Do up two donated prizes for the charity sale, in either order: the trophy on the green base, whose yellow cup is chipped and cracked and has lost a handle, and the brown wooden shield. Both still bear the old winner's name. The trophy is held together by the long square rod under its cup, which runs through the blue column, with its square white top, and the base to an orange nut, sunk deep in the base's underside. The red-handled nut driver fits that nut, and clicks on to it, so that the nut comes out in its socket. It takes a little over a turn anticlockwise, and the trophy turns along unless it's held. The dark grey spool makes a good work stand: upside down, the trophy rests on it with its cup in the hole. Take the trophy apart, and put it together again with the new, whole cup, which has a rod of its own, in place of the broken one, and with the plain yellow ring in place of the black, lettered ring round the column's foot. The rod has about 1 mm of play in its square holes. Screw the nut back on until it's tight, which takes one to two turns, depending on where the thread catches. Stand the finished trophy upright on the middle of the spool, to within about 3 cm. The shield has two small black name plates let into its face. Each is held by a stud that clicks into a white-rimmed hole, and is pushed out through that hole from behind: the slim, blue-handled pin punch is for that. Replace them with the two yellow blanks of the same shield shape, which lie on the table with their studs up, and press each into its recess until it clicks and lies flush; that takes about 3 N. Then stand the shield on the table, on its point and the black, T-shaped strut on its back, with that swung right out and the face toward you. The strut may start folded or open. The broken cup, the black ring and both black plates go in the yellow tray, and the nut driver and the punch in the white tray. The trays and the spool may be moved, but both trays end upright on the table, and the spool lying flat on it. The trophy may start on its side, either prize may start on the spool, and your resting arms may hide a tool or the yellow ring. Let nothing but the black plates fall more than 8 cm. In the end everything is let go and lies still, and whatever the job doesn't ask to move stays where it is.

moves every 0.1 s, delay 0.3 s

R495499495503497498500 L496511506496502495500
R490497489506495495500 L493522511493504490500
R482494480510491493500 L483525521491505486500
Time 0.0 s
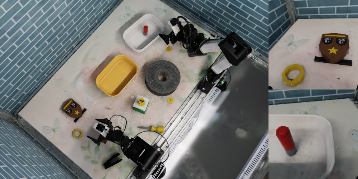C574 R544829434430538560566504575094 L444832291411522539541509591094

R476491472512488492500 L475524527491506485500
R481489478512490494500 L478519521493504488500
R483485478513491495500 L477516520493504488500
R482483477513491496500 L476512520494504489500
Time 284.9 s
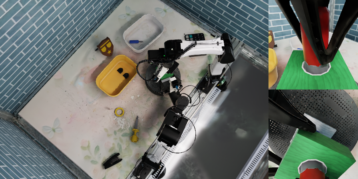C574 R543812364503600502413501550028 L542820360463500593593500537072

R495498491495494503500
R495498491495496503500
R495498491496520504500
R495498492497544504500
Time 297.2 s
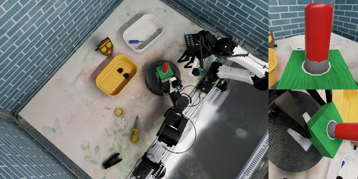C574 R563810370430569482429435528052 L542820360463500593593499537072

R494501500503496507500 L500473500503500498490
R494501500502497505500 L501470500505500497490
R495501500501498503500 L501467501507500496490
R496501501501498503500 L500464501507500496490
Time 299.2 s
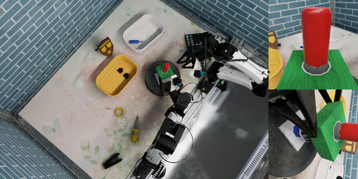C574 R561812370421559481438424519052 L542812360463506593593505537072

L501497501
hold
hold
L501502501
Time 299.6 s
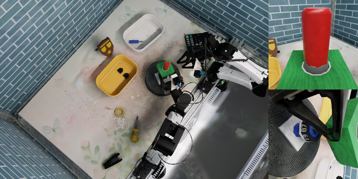C574 R561812370421559481438424519052 L542808360462501593593499538072

L501503501
L501503501
L501503500
L501503500
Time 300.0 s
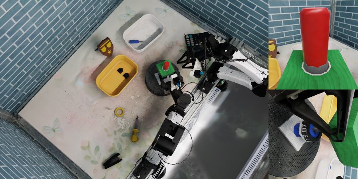C574 R561812370421559481438424519052 L542807360462500593593498538072

L500503500
L500503500
L501503500
L501503500
L500503500
L500503500
L500498495497499501490
L501493490495498502490
L489485484495495502490
L478473479498492501490
L471473480499490500490
R499500500498500498519 L464480481498489501490
R498499499496500496519 L457489483495489502490
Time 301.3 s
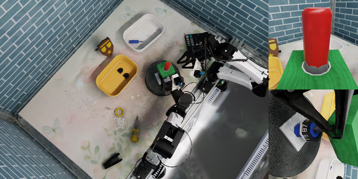C574 R561812370421559481438424519052 L542803358461502592592501539072

R498497499495500495510 L452492483494488502490
R498493499497500498500 L465497486495491502490
R497487500497500498500 L467496486496492501490
R495486500495500496500 L465497485496491501490
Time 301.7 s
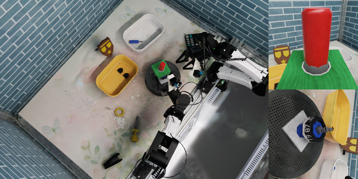C574 R561815370425562478434428523070 L531794354453501588588500547072

R494485500492500493500 L456494483496490501490
R495488499494500495500 L465495485497492501490
R496489498493500494500 L467495483497492500490
R496488497493500493500 L467498482496492501490
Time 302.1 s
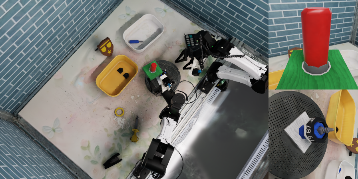C574 R561813370428565476431432525070 L523790351446501584584500554072

R493486499491500491500 L460497480496491501490
R495488499493500493500 L467498483497493500490
R496491499493500492500 L470497482498493500490
R496492498492500491500 L470497480498493500490
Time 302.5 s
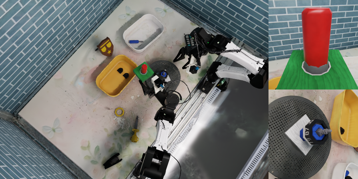C574 R559812370434569470425441530070 L512785347439501579579500561072

R494490498491500490500 L464495477498491500490
R495490498493500492500 L470496480498493500490
R495493498492500490500 L472497478498493500490
R495493497491500489500 L472498477498493500490
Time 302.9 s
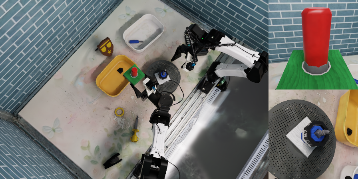C574 R556810371442573464419453535070 L499780341430500572572498570072

R492492499490501488500 L467497474498491500490
R492495499489501486500 L467498473498491500490
R493496498490501486500 L473501475497493500490
R495496496491500487500 L479505480496495500490
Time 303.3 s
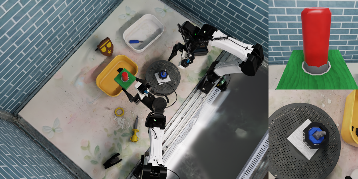C574 R553811372451576457414466539070 L490775334424498565565496576072

R499495496493500491500 L487509486495497500490
R500495496494500492500 L489511489495498499490
R500495496494500492500 L491512490495498499490
R499495496494500492500 L490511489495498499490
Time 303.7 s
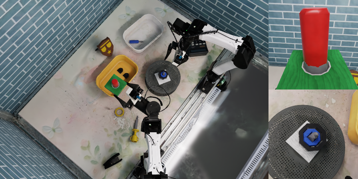C574 R550811373460577451411481541070 L482772327419497558558494581072

R499496496494500492500 L491509489497498499490
R500495495495500493500 L492509491497498499490
R499495495495500493500 L493510491497498499490
R499496495494500492500 L493511491497498499490
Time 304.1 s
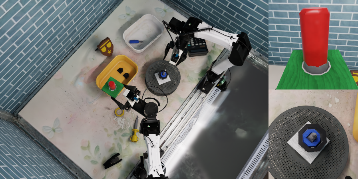C574 R549812373465578448410488542070 L479772325417498556556496583072

R499496496495500493500 L495511492
R501496496495500493500 L496510494
R502495495496500494500 L498510496
R502494495497500496500 L498510496
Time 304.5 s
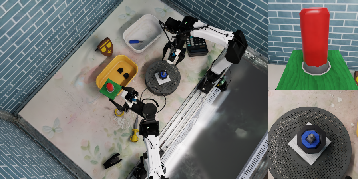C574 R547813373470578444410496543070 L477772323416499554554497584072

R503494495497500497500 L498510497
R503494495498500497500 L498510497
R503494495498500497500 L499508497
R503494495498500498500 L500505498
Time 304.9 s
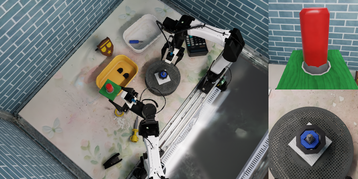C574 R546813373472577443410499543070 L477772323416499554554497584072

R503495496
R503497497
R501498498
R500498499
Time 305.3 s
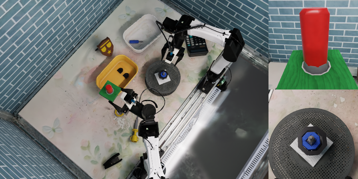C574 R547812373473577442410501543070 L477774322416501554554498584072

hold
hold
R492504495500499500500
R486509490
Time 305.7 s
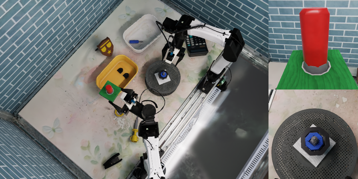C574 R548812372474577442410502543070 L477775322416501554554498584072

R481516484500498500500
R480521484500498500500
R485519490
R490519493
R493518494
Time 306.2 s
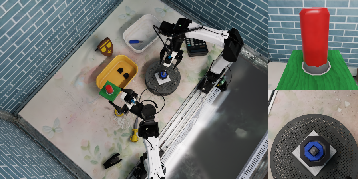C574 R544814367477577441408503539070 L477775322416501554554498584072

R495518492
R495516492500500501500
R494513494
R494513495
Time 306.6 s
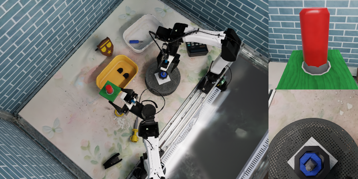C574 R542818364479577441408504539070 L477775322416501554554498584072

R495511497
R496511497
R496511497
R497512496
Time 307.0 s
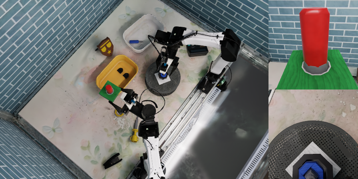C574 R541821362479577440408504539070 L477775322416501554554498584072

R497512496
R496512496
R497510497
R497508499
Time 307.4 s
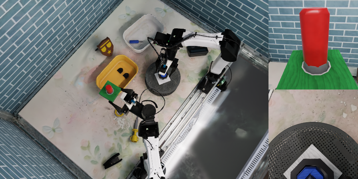C574 R541822361479577441408504539070 L477775322416501554554498584072

R498507500
R499507501
R499507500
R500507500
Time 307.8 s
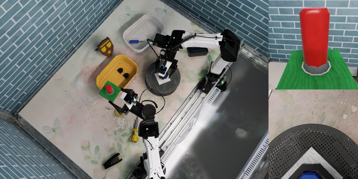C574 R540823360478577441408504539070 L477775322416501554554498584072

R500505500
R499503501
hold
hold
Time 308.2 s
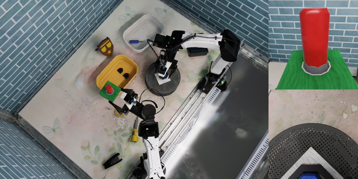C574 R540825360478577441408504539070 L477775322416501554554498584072

R500501500499500499460
R501501500499500499460
R501500500500500500460
R501500501500500500460
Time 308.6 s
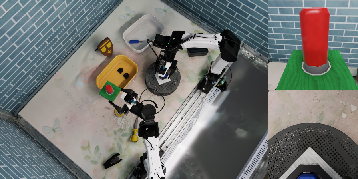C574 R540825360477577441408503539052 L477775322416501554554498584072

R501500501500500500460
R501500500500500500460
R501500500
R501500500
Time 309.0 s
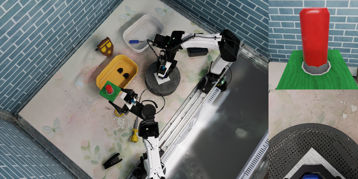C574 R539825360477577440408503539049 L477775322416501554554498584072

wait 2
R504491498499500498490
R508481497498500496490
R507470497499500496490
R503461499
R499463500501500502490
R499469501
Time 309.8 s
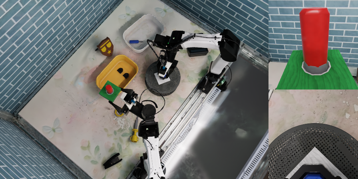C574 R541824359480577440408506539049 L477775322416501554554498584072

R500477500
R499480501501500503490
R500482501
R500483501501501502490
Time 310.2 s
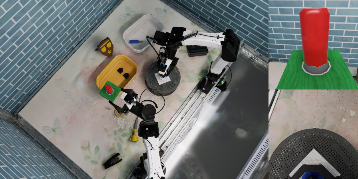C574 R540815359480577439408507539049 L477775322416501554554498584072

R492477502501502502490
R485473504502504502490
R471476507503506502490
R463485508503508501490
